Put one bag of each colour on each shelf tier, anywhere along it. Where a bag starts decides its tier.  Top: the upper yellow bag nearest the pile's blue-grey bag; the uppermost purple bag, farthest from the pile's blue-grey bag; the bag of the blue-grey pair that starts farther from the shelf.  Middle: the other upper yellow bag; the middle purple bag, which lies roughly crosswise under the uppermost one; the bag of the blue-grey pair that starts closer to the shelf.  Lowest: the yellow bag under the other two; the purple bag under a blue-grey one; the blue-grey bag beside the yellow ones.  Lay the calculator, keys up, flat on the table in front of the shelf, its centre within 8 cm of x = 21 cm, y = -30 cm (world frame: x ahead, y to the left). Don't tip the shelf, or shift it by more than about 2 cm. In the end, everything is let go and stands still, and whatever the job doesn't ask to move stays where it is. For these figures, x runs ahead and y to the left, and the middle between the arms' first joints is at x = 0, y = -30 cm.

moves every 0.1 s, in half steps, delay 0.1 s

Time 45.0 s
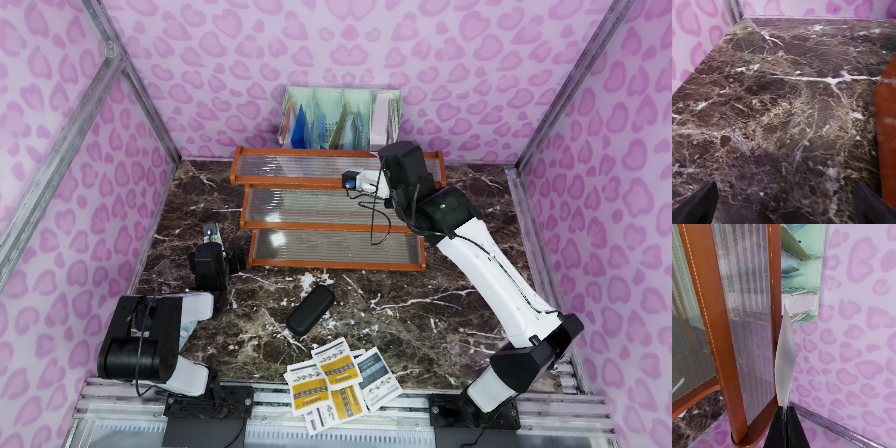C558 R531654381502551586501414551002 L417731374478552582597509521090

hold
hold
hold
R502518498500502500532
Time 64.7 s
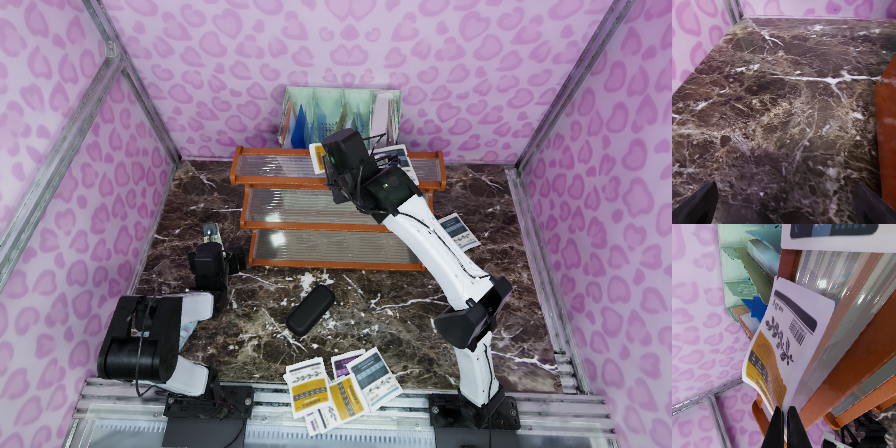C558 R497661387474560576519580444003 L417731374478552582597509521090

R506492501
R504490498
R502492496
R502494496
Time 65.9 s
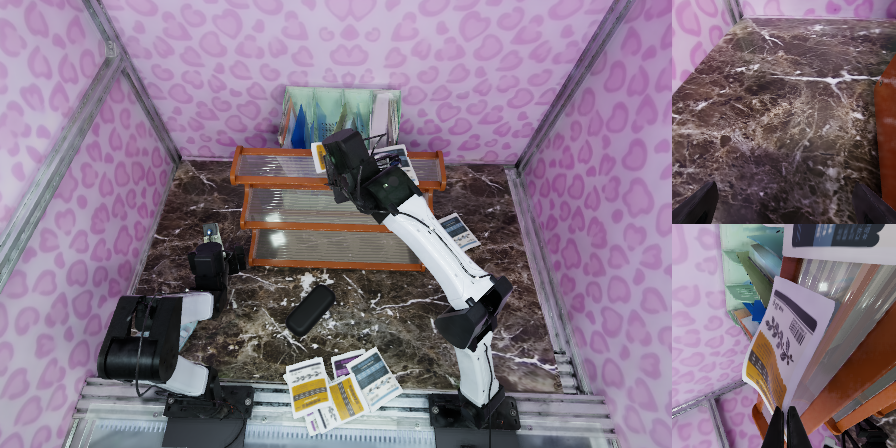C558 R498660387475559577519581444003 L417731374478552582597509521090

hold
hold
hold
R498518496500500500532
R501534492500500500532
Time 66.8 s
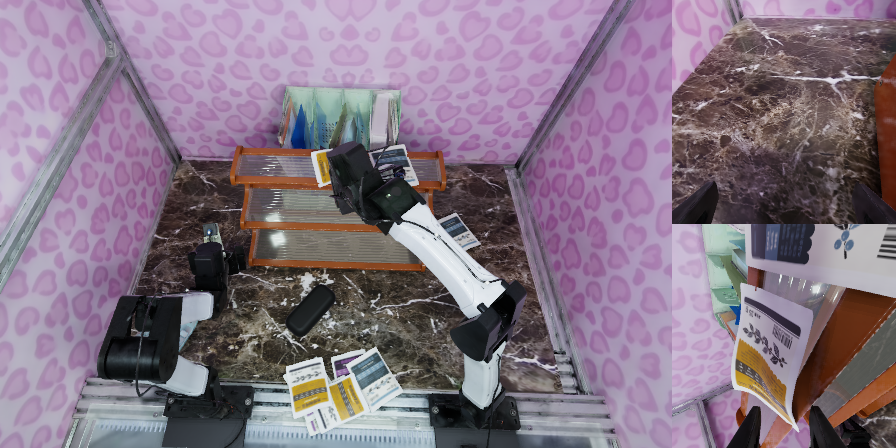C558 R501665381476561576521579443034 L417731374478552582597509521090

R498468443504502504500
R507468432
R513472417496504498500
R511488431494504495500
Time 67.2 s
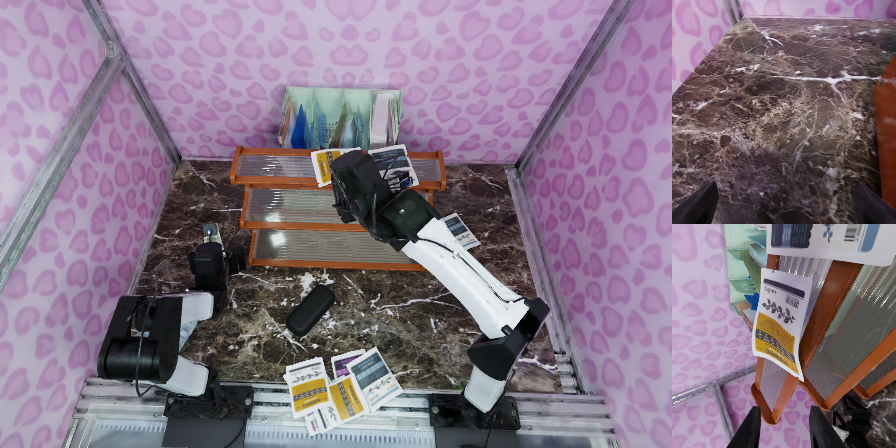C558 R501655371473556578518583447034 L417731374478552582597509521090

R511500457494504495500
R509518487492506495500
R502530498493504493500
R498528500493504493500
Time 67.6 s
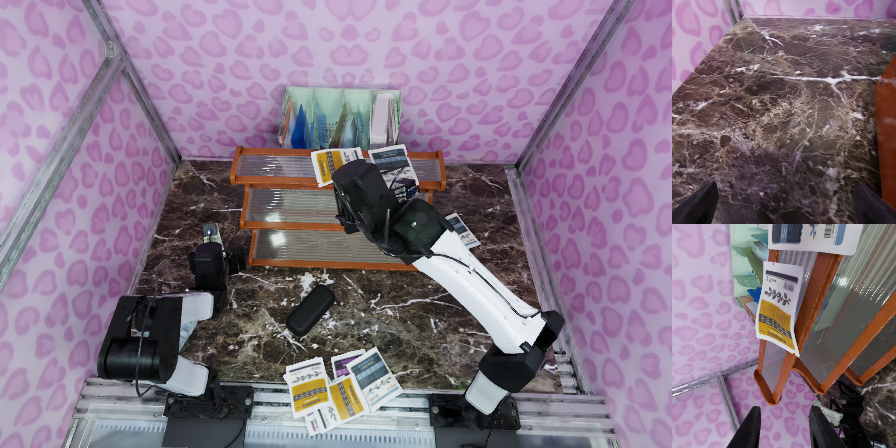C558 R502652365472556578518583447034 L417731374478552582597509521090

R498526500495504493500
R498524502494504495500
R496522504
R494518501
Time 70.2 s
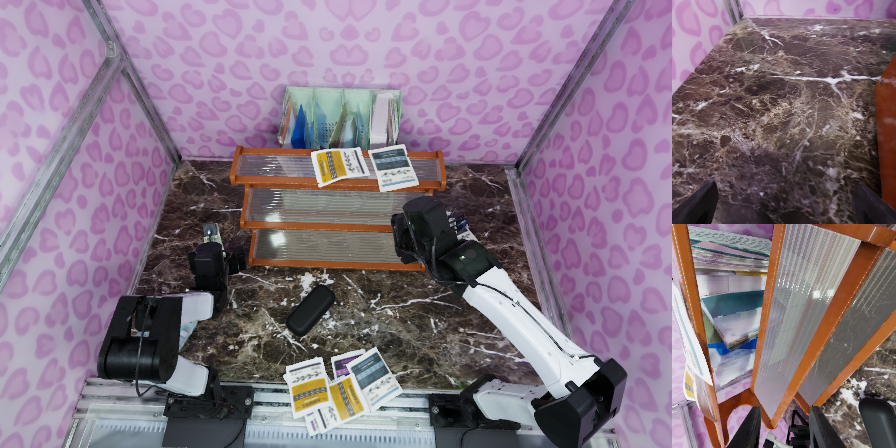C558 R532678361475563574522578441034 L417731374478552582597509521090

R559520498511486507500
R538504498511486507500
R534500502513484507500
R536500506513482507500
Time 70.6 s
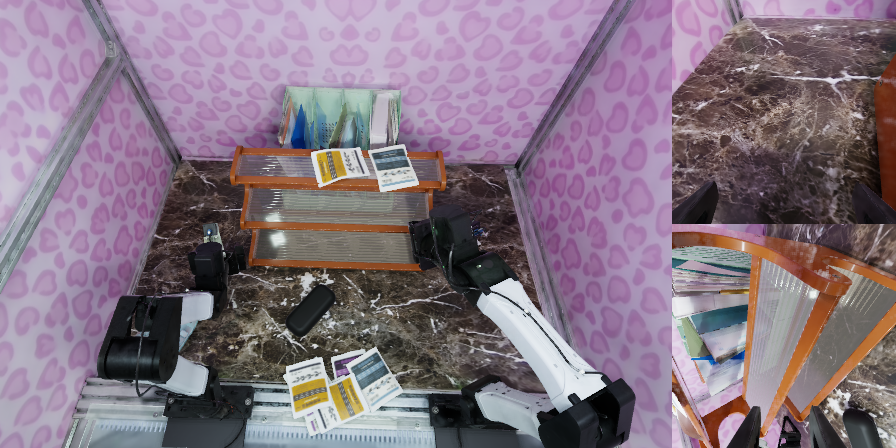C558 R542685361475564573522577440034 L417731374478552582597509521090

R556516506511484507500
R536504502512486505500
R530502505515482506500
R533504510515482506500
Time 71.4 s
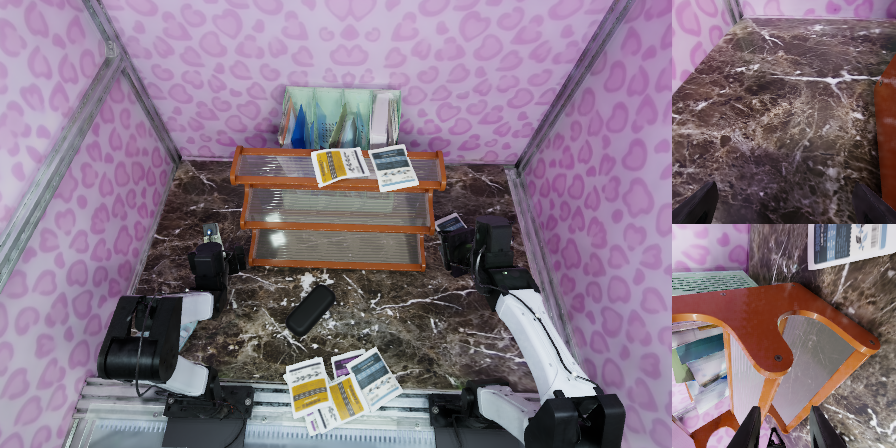C558 R561698362471564572522577440034 L417731374478552582597509521090

R552522524514482503500
R534516518512484501500
R530514519514482501500
R534510524516480502500
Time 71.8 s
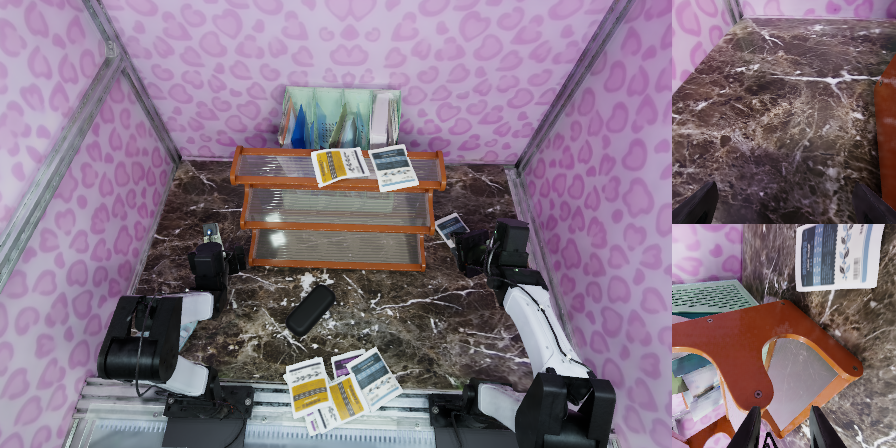C558 R570704365469563571523577441034 L417731374478552582597509521090

R551522528514482503500
R538516520514484501500
R534512520516482502500
R538510524518482502500
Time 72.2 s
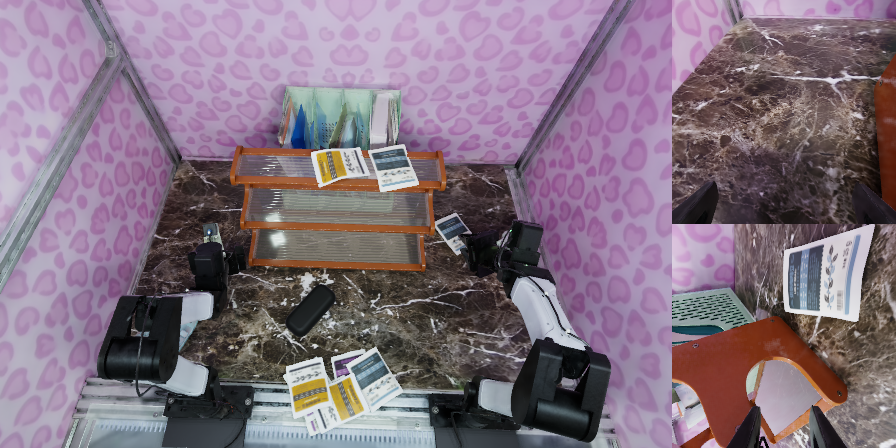C558 R579711368467564570523577441034 L417731374478552582597509521090

R551520528516484502500
R540510524514486499500
R529494527518484500500
R527480529522484498500
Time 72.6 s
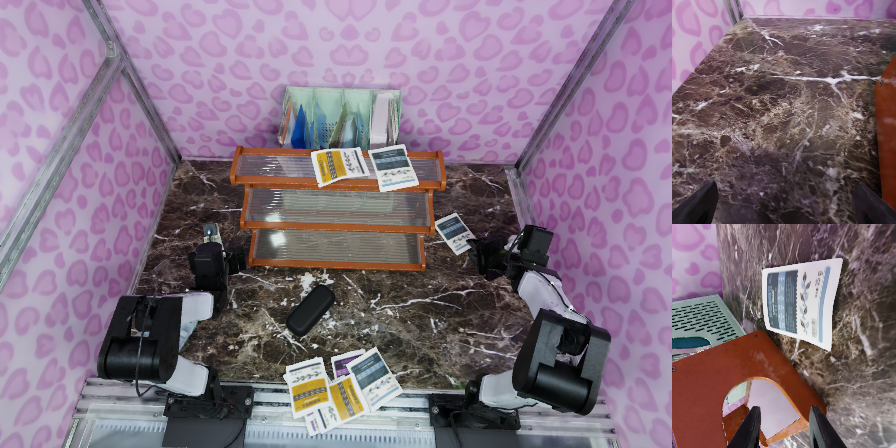C558 R586720369464565568523576439034 L417731374478552582597509521090

R531480531520486498500
R527484525518488500500
R520480522518488500500
R516478520518488500500
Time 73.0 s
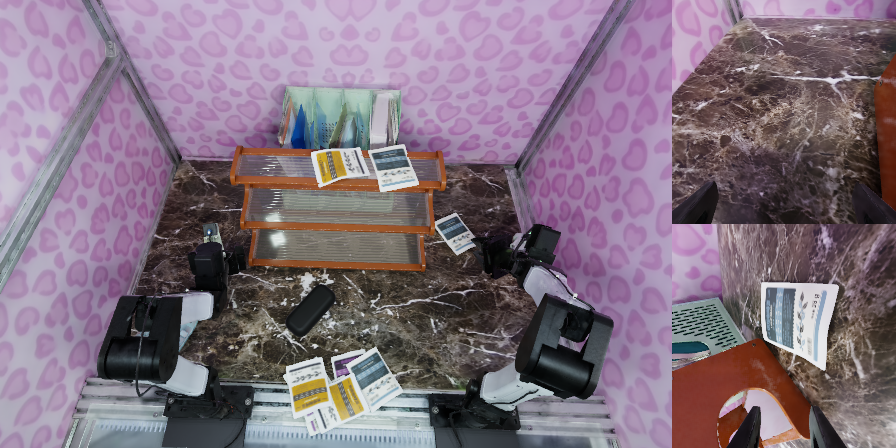C558 R591722371463563568525577442034 L417731374478552582597509521090

R516478520516490500500
R516478520516490500500
R516478520516492500500
R516480518516492502500
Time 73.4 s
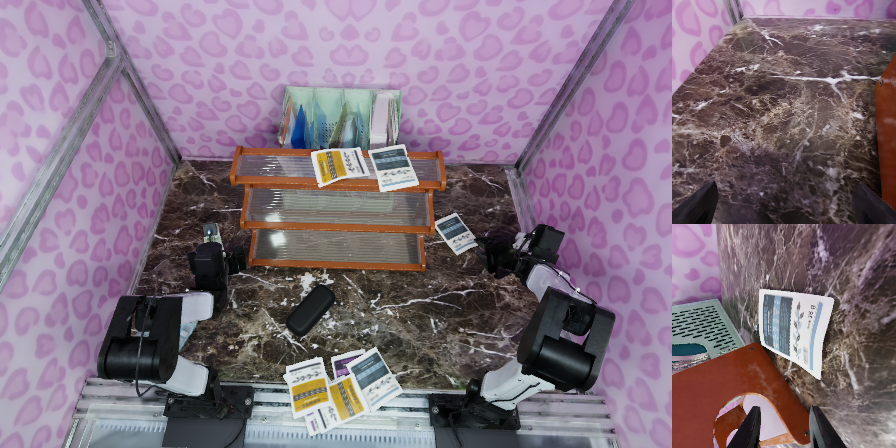C558 R594724372462563568526578443034 L417731374478552582597509521090

R510476517514492501500
R508472517514492501500
R502470514514492499500
R501472512514492501500
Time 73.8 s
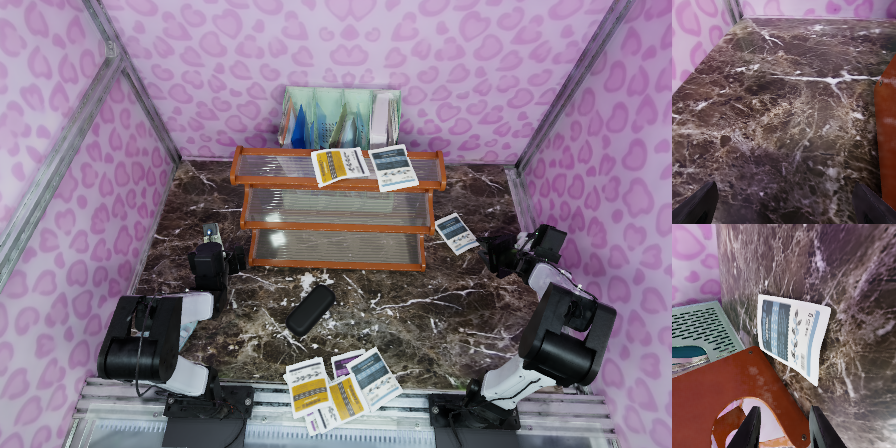C558 R595724373462562568527578444034 L417731374478552582597509521090

R501474510512494501500
R501474510512494501500
R503476510512496501500
R503480508510496501500
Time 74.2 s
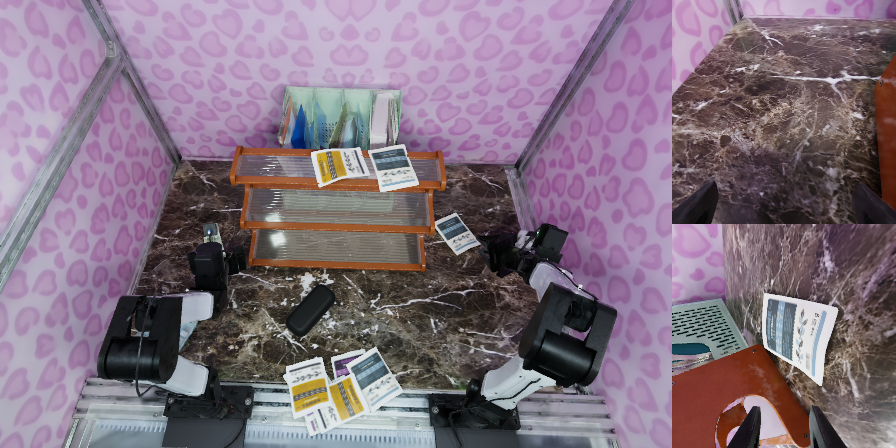C558 R595722374460560569527580447034 L417731374478552582597509521090

R501488506506498501500
R500492504
hold
hold
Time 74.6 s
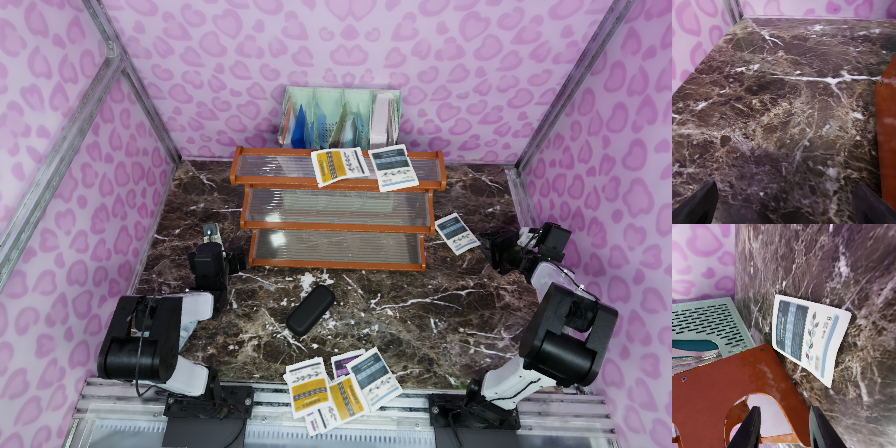C558 R595721375459558571527582449034 L417731374478552582597509521090

hold
R492530503
R485558506
R479582506
R476596501494502501500
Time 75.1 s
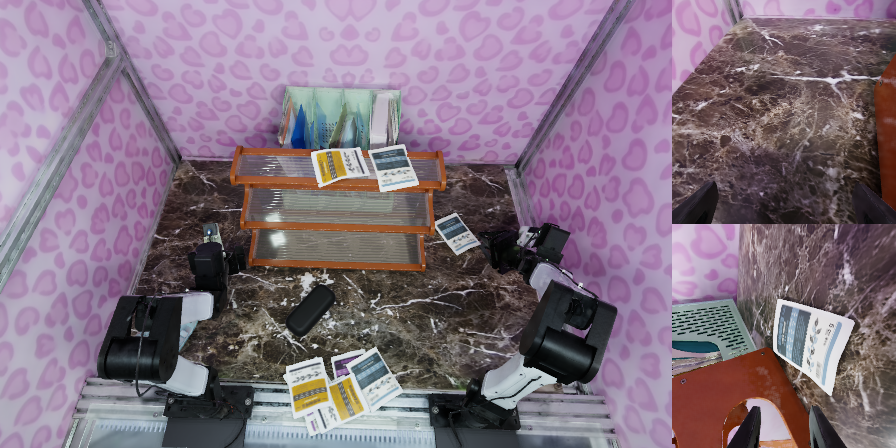C558 R595724376459556572528583451034 L417731374478552582597509521090

R479582504
R487566509
R495544508
R496536504
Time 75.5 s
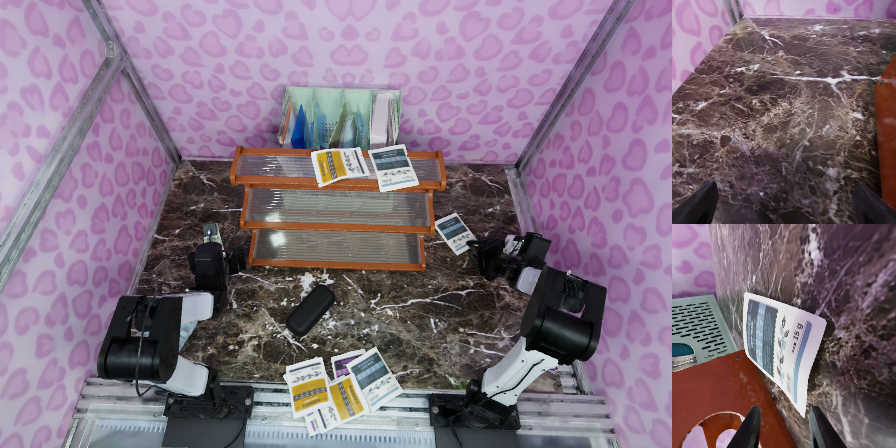C558 R591736377458557571528582450034 L417731374478552582597509521090

R498534500
R492536503494504499500
R485538504492504501500
R485532504492504501500
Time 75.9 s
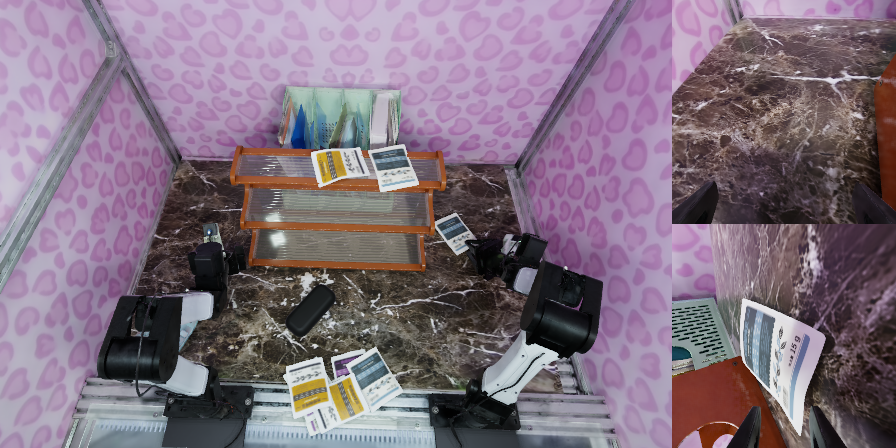C558 R591738379458556571528583451034 L417731374478552582597509521090

R489522509494504499500
R493516511494506499500
R492514515494504499500
R492514517494504499500
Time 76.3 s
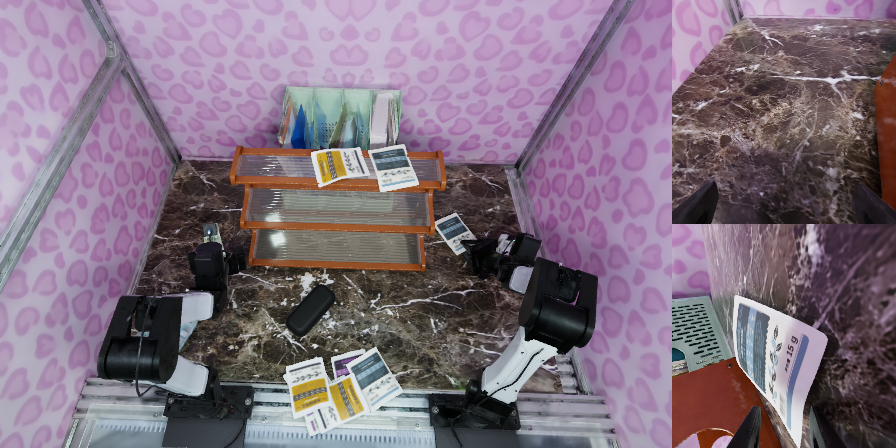C558 R589739380458556571528583451034 L417731374478552582597509521090

R495514510494504499500
R496516502494506499500
R498518498494506499500
R498518498494506499500
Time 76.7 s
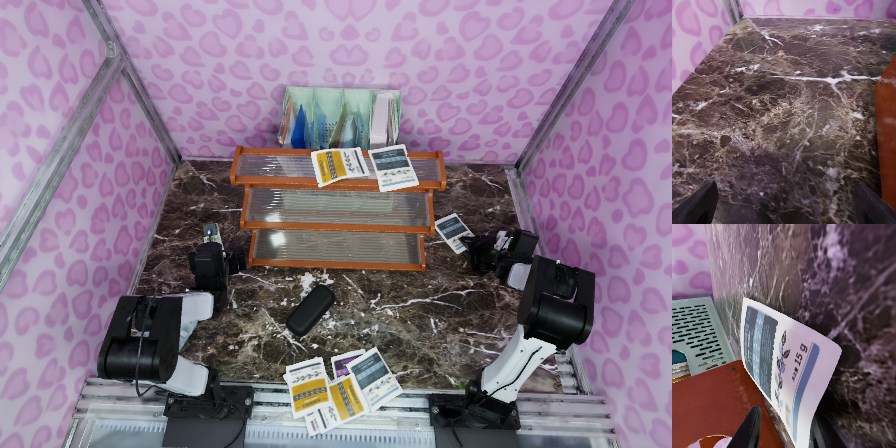C558 R589739382458556571528583451034 L417731374478552582597509521090

R498518496494504499500
R496518496494504499500
R497518494494504499500
R499514494
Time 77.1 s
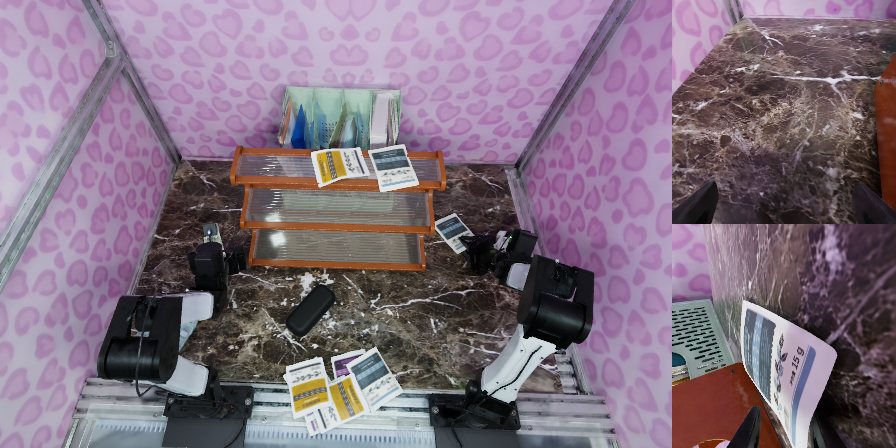C558 R589739382459557572528582451034 L417731374478552582597509521090

R499510494
R499508494
R499508494
R499508494
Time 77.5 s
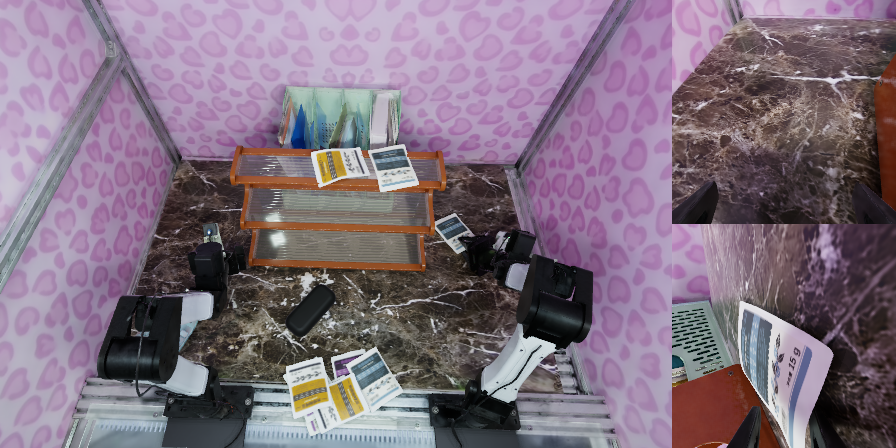C558 R588740382460557572527582450034 L417731374478552582597509521090

R499508494
R499508494
R499508494
R499508494
R499508494
R499506494
R499508494
R499506494
R499506494
R499506494
R499506494
R499506494
R498506496
R498506496
R498500498498500500466
R498494500498500500466
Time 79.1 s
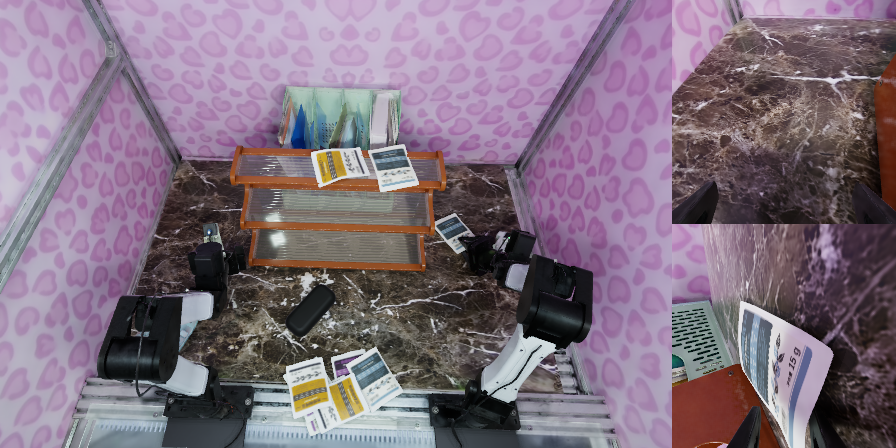C558 R588741382460558571527582449024 L417731374478552582597509521090

R499472512504498498488
R501478506496502500494
R506444499498504502495
R509412491502504504500
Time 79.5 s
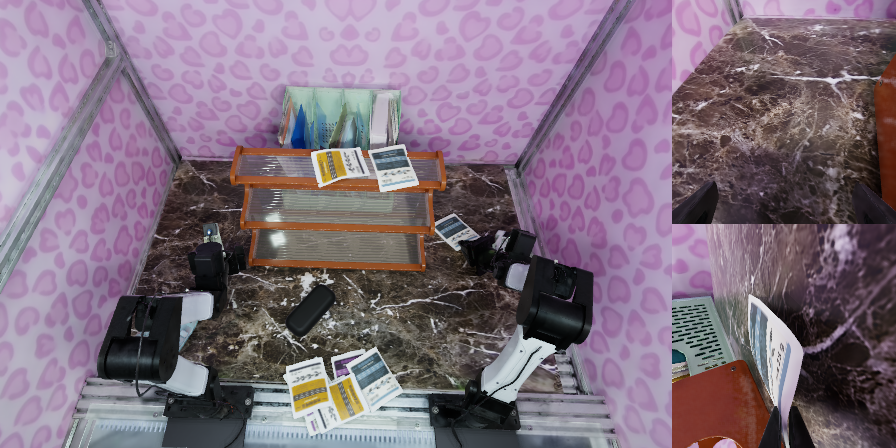C558 R587738382458556571528583451005 L417731374478552582597509521090

R514386485504504504500
R517368490512502503497
R519382506518502502497
R516400522524498499497
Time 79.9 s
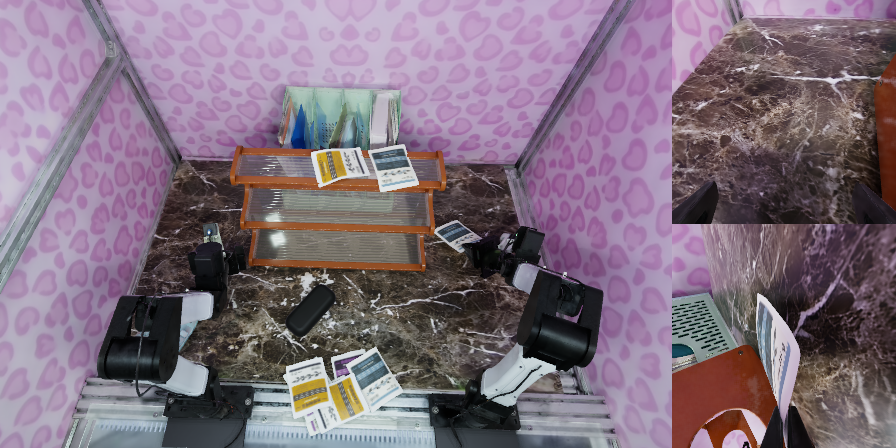C558 R588729376459561568524579444004 L417731374478552582597509521090

R509424529524496499497
R509432531524496499497
R510428535526496497497
R512426537529496495497
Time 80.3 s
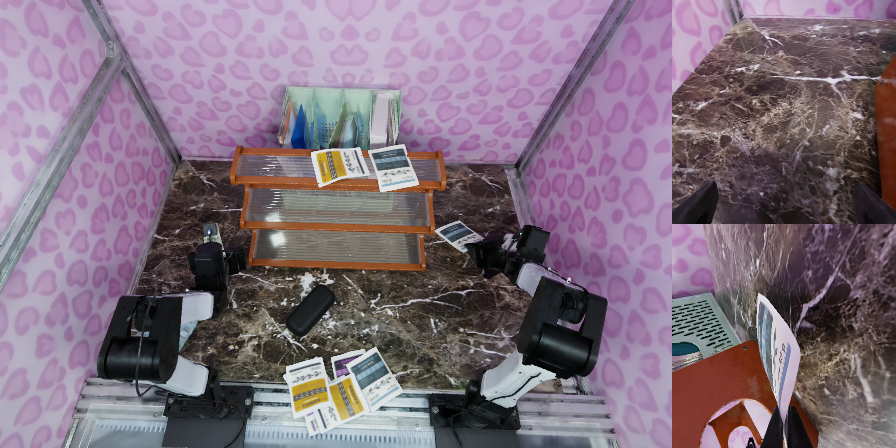C558 R588728375457561567523579442004 L417731374478552582597509521090

R510432535527498495497
R507448525523498494497
R504468517514498498497
R503486508506500499497
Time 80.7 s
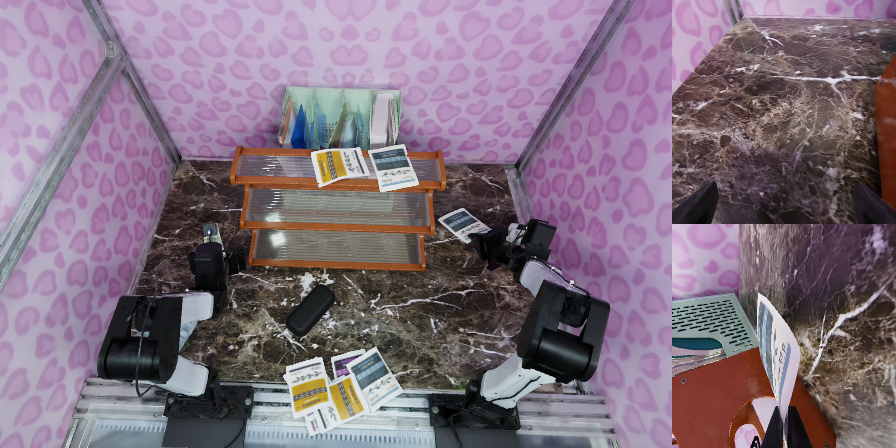C558 R589721378458555572525583451004 L417731374478552582597509521090

R504496504
hold
hold
hold
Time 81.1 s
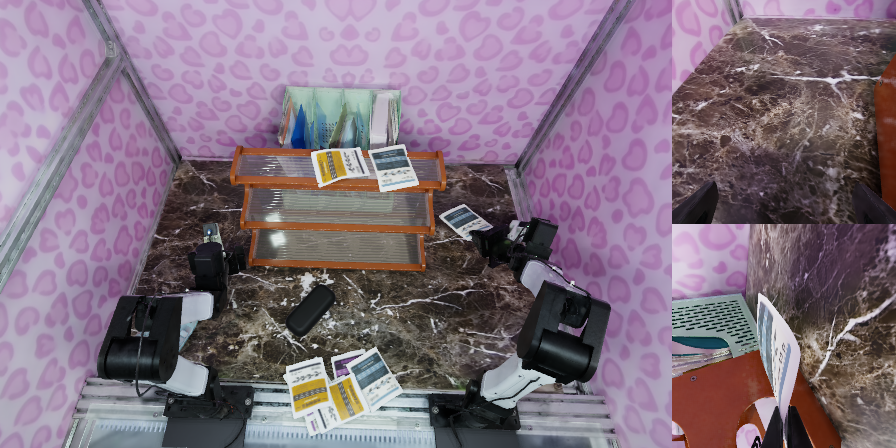C558 R589719379458554573526584453004 L417731374478552582597509521090

R501490472
R500478446500504500497
R497468419500506500497
R491486431
R488496428492500503497
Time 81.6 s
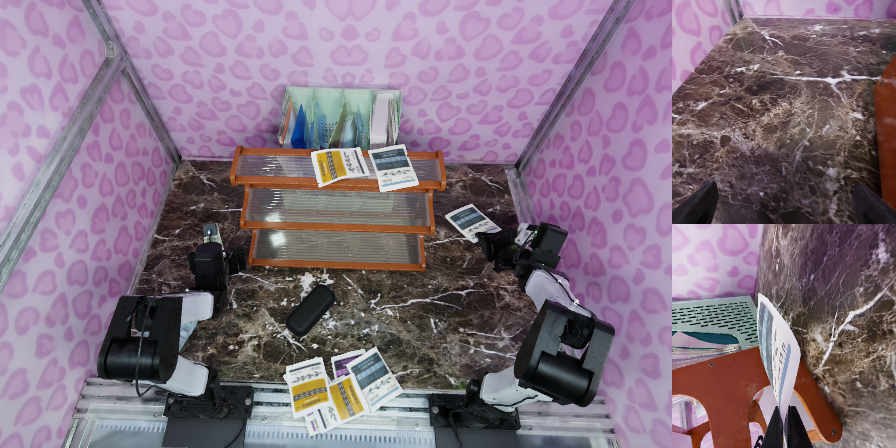C558 R591712373461551577525586456004 L417731374478552582597509521090

R488502422489500505497
R486498404487502505497
R484502424489500505497
R482502426489498505497
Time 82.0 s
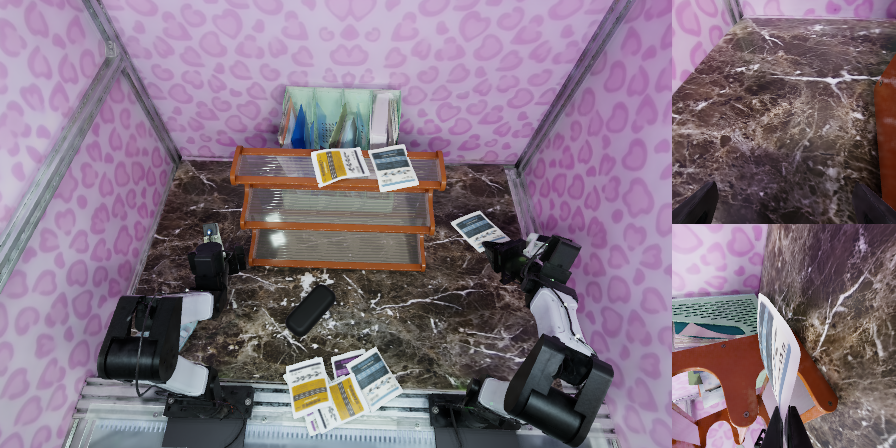C558 R591705362464550579524587457004 L417731374478552582597509521090

R482508420487498507497
R484502404487500507497
R482506424489498507497
R474506425489496509497
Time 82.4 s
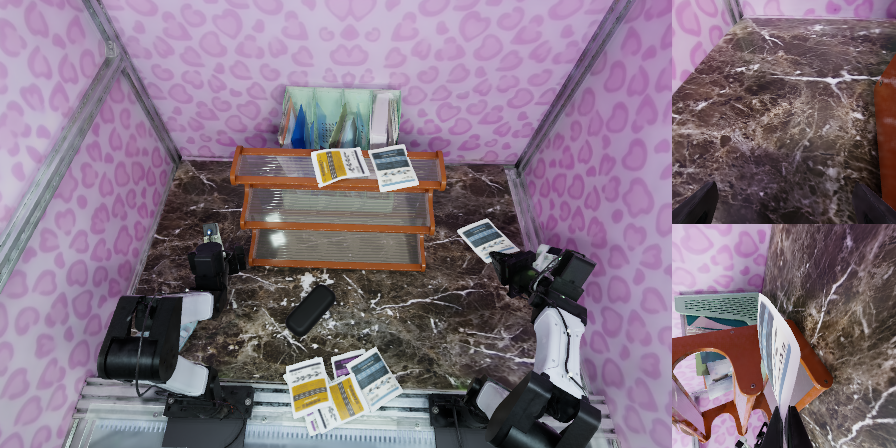C558 R592699352467549581524587457004 L417731374478552582597509521090

R468510420485496510497
R468500408487500511497
R469504428489498509497
R450502440489498511497
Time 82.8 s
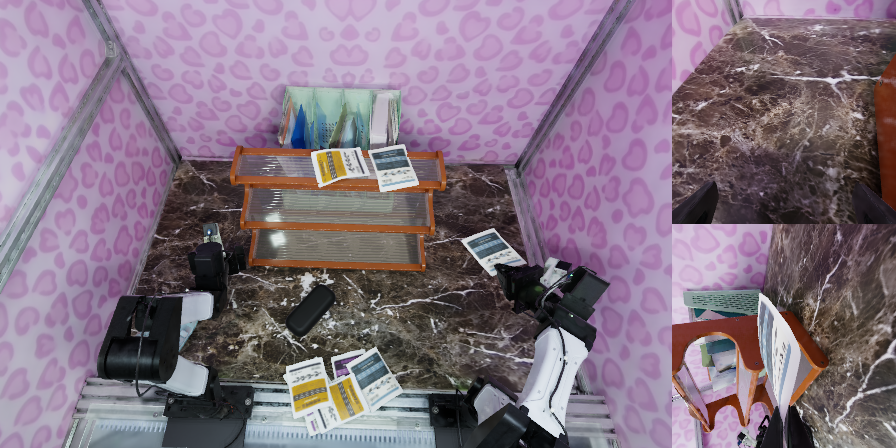C558 R590695341470549582523587456004 L417731374478552582597509521090

R433500449487496511497
R421488447489500511497
R416490461489504511497
R416500477485510510497
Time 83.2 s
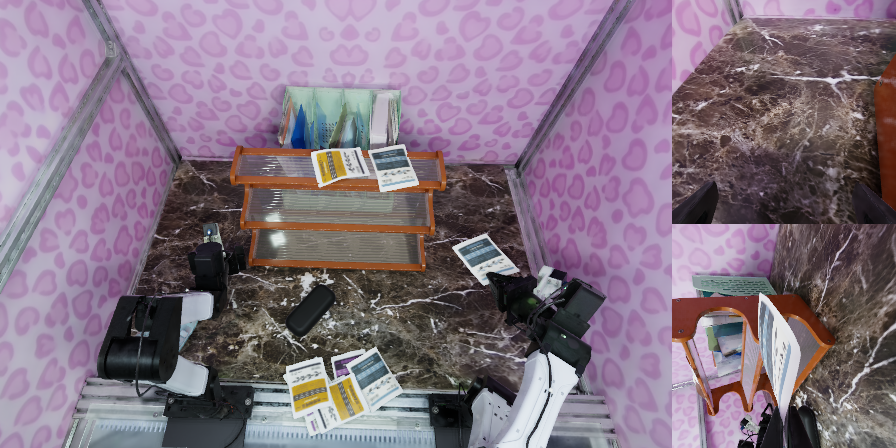C558 R580690335467547582524588459004 L417731374478552582597509521090

R423506490483514510497
R462520500481520510497
R475518509483528506497
R472512517488530503497
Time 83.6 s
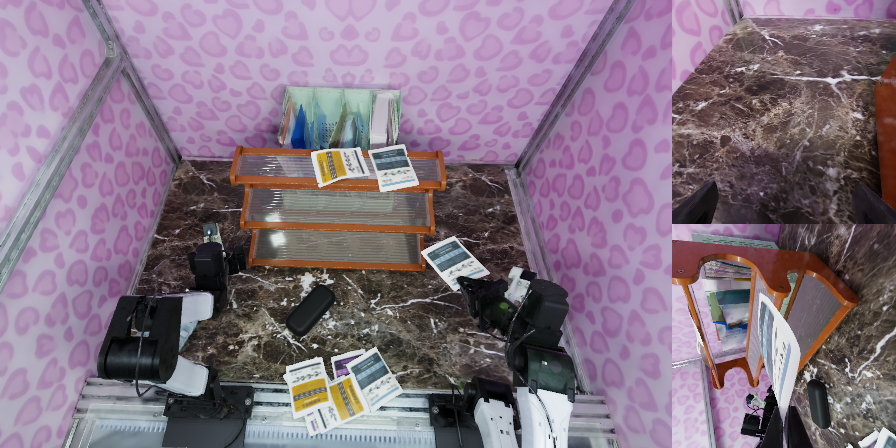C558 R565686332463548579522588457004 L417731374478552582597509521090

R444500516492524501497
R476498520496528500497
R485492531498536498497
R478488540500536496497
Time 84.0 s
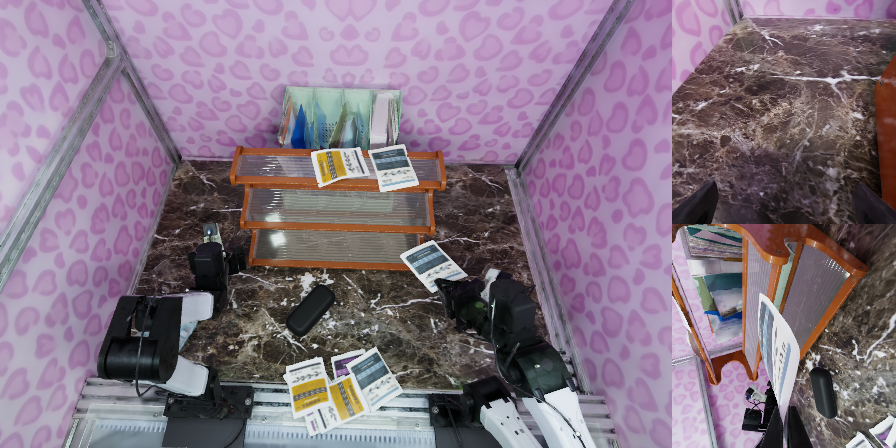C558 R553686331460550577521586455004 L417731374478552582597509521090

R446482536502528496497
R470486535504528498497
R486488555506530499497
R490490571506528499497
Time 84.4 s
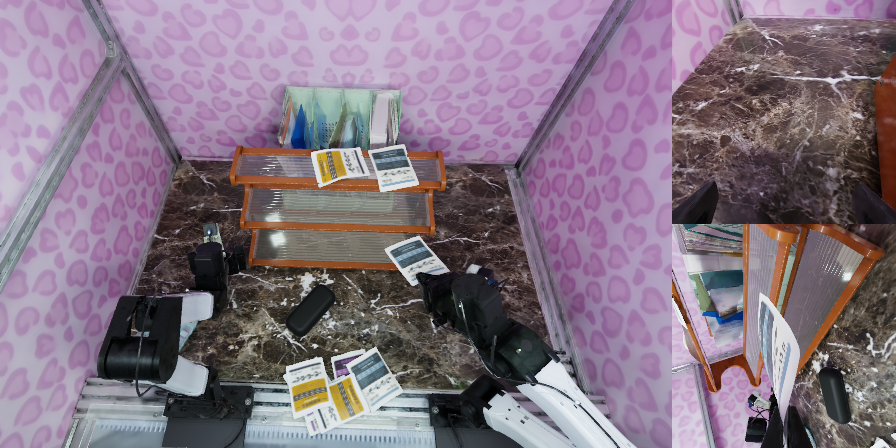C558 R543685334465552578519586452004 L417731374478552582597509521090

R476492574506518497497
R477500582504512496497
R485500587506510499497
R491498584506508499497
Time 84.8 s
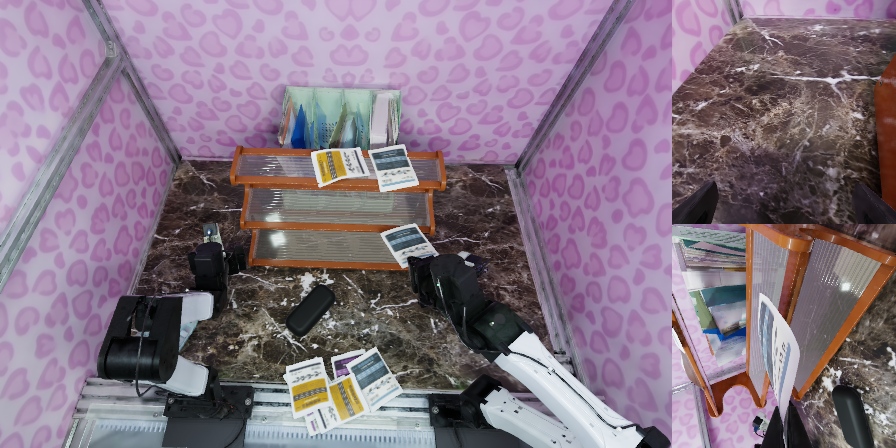C558 R539687347472554579517584448004 L417731374478552582597509521090

R485494583508502501497
R481498582508498499497
R483502581506498499497
R484506571506498497497
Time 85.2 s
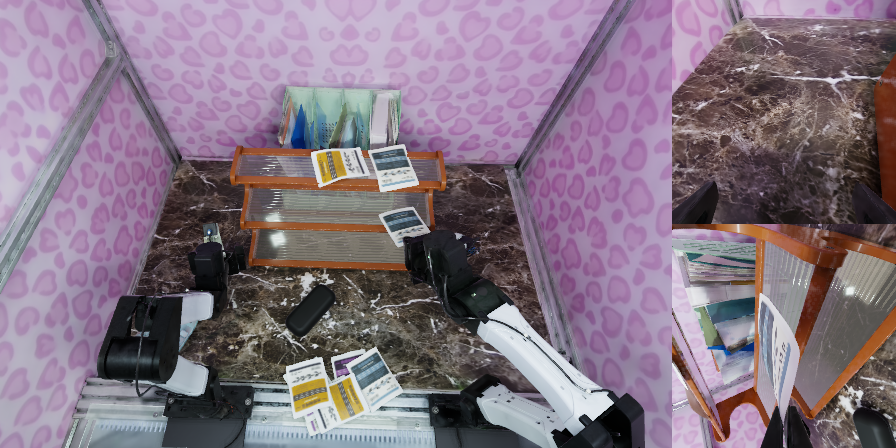C558 R537688359473553580515585449004 L417731374478552582597509521090

R486508557506498497497
R487508547504498496497
R492508541
R495506530
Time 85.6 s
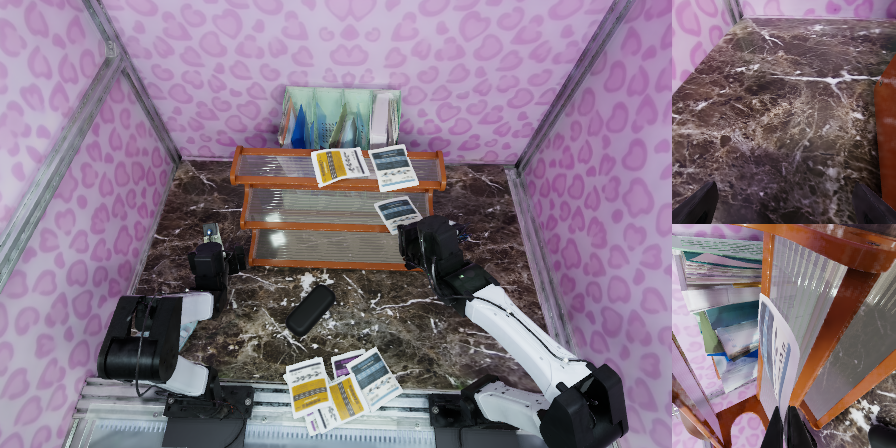C558 R535689367472552581515585450004 L417731374478552582597509521090

R497510524
R498514520
R498518522
R500520522
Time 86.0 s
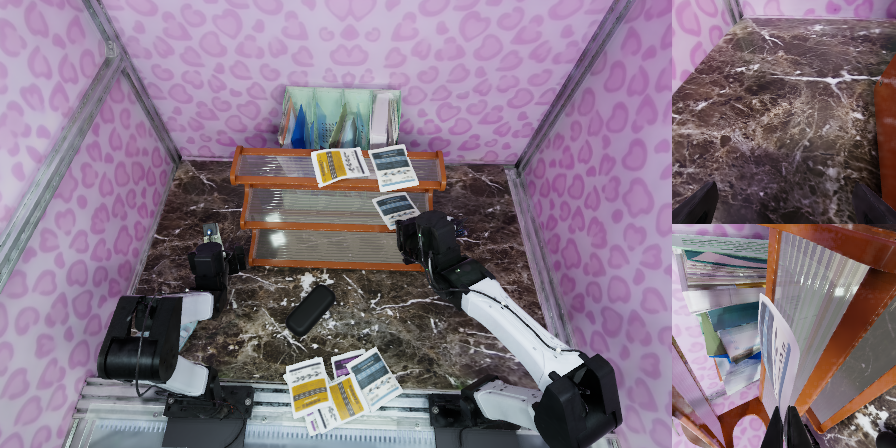C558 R535690369472551581514586451004 L417731374478552582597509521090

R500520522
R500518520
R500514516
R501512510
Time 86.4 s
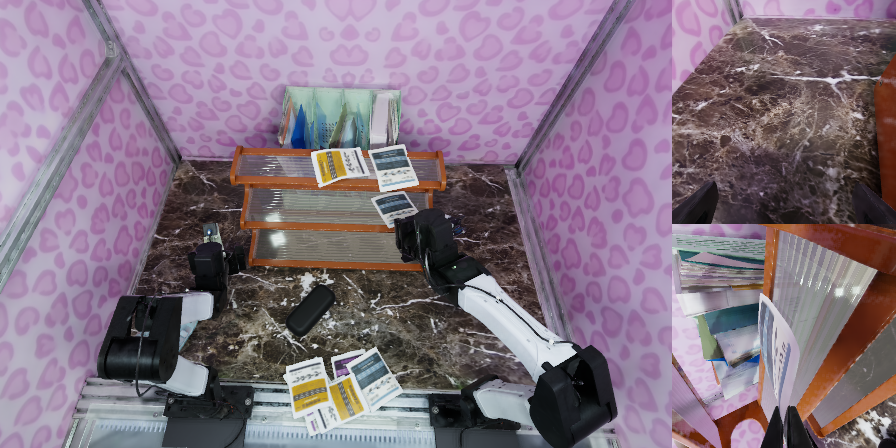C558 R534691371472551581514586451004 L417731374478552582597509521090

R501510508
R501512508
R503512508
R503510506
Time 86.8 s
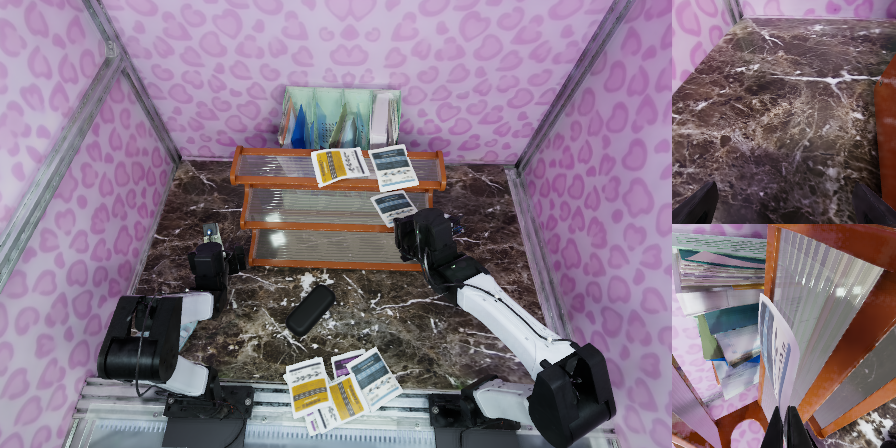C558 R534692372472551581515586451004 L417731374478552582597509521090

R504506504
R504500502
R504500502
hold
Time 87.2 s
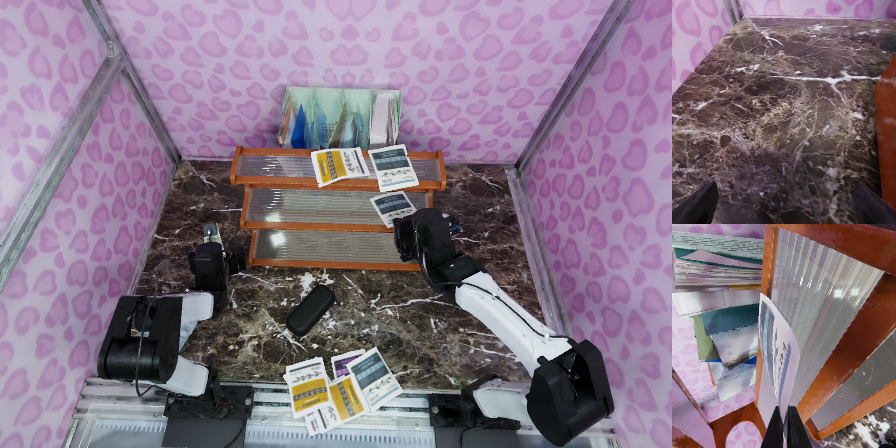C558 R534693372472552581516586451004 L417731374478552582597509521090

hold
hold
hold
hold
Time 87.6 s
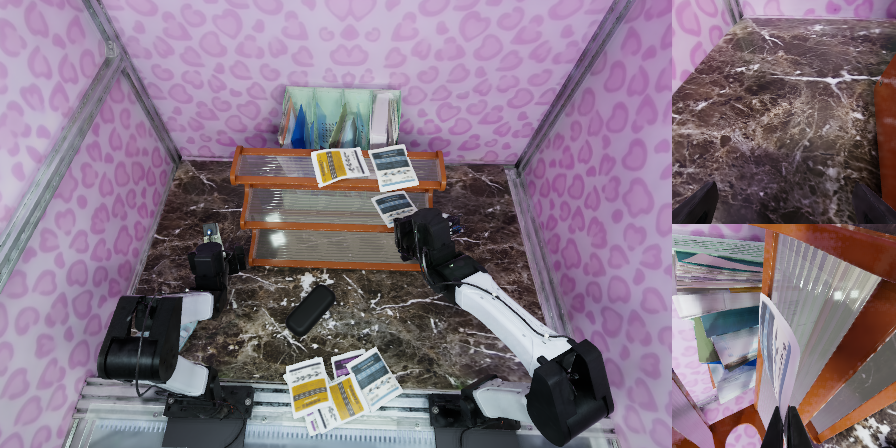C558 R535693372473552581516586451004 L417731374478552582597509521090

hold
R500518496500500500532
R501536494500500500532
R505538472500500500521
R509540451
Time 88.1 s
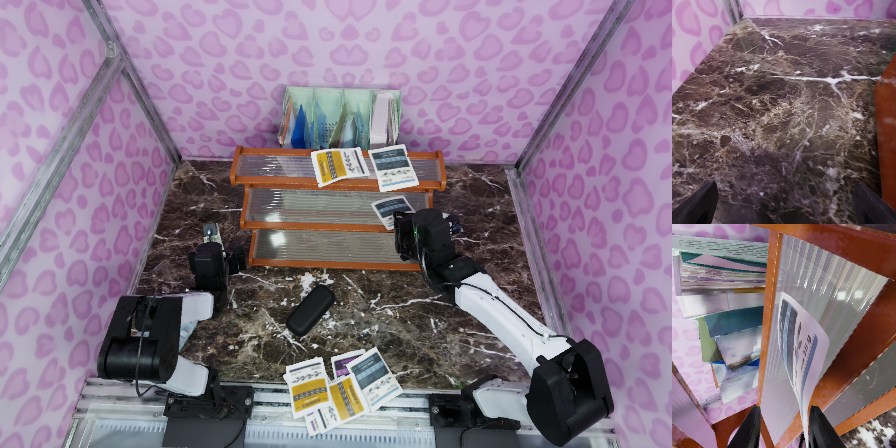C558 R535694372473550582516586452034 L417731374478552582597509521090

R514510429
R510480421
R509480431
R517486415492500499500
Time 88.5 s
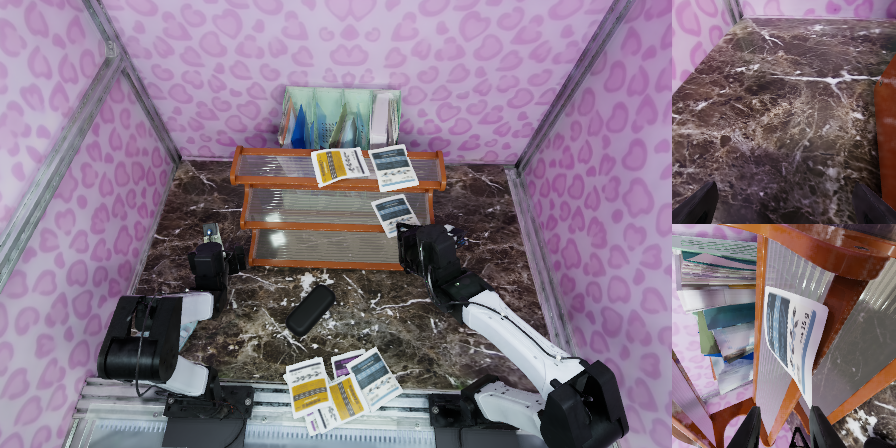C558 R536692364472547584515588455035 L417731374478552582597509521090

R523490398486502497500
R519502414486500497500
R518518444487502495500
R513542473485504492500
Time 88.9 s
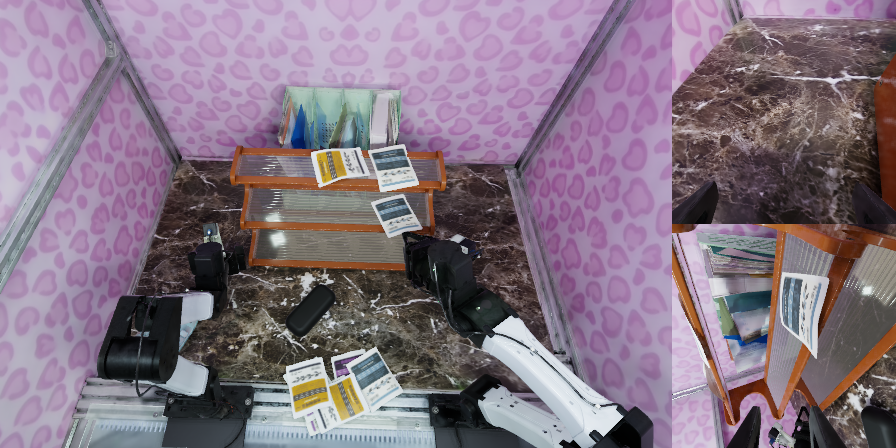C558 R538683353471544585514590458035 L417731374478552582597509521090

R508546483485502492500
R504536484487500495500
R503534486488500497500
R501528488490500497500
